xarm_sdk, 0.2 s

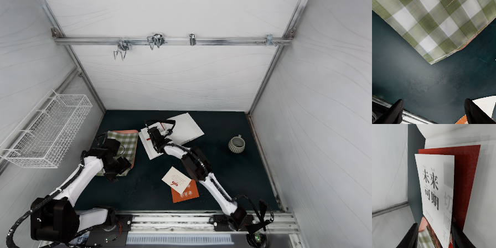R 513 160 48, 76 40 -51, -45 -25 -86, 42. L 214 272 105, 9 -9 -99, 72 -68 12, 79. Camera -106 -63 915, 63 0 -78, 0 -100 0
right.set_servo_cartesian([512.5, 159.8, 47.6, -120.9, -0.5, -61.9])
right.set_gripper_position(387)
left.set_servo_cartesian([214.5, 272.5, 105.2, 173.0, 0.2, 46.4])
left.set_gripper_position(726)

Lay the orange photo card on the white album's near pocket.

right.set_servo_cartesian([481.4, 143.0, 56.4, -130.1, -1.2, -60.7])
right.set_gripper_position(394)
left.set_gripper_position(734)
